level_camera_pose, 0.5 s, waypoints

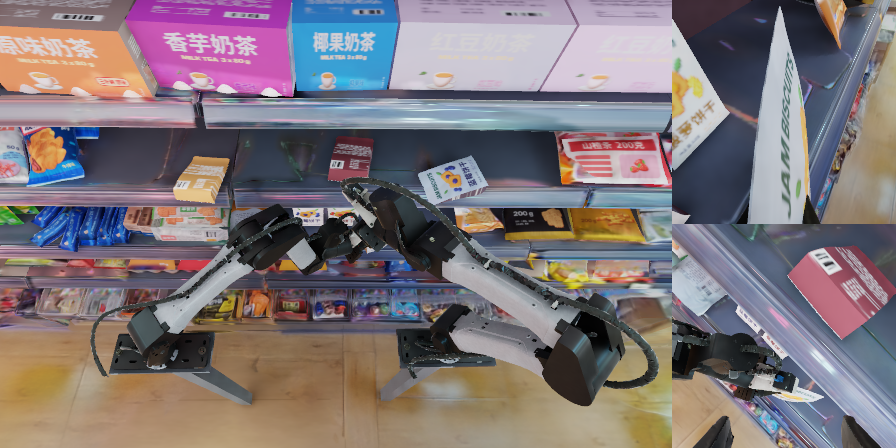R 83 720 436, -32 65 69, 69 -34 64, 63. L 121 1033 536, 80 42 42, 44 6 -90, 22. Camera 1111, 2 87 49, 100 -2 0
R521680359468565569569466564063 L530758384580542542544506410022

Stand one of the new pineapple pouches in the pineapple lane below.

R521682358468567567567466566063 L530755389578536551550512414011
